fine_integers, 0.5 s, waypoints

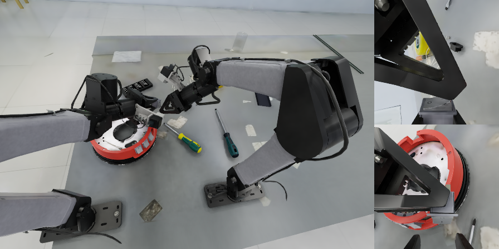R 287 -33 130, 10 75 -66, 73 -50 -46, 38. L 310 6 134, 50 -76 -41, -36 25 -90, 26. Camera -80 1 555, 55 -18 -81, -19 -98 9
28656,-3256,12959,-21716,-8900,-5319,3765,31026,555,13432,-8939,22959,-15618,2590

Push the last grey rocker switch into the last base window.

30539,-2127,13402,-21935,-8880,-5891,3754,31025,555,13431,-8939,22959,-15618,1482
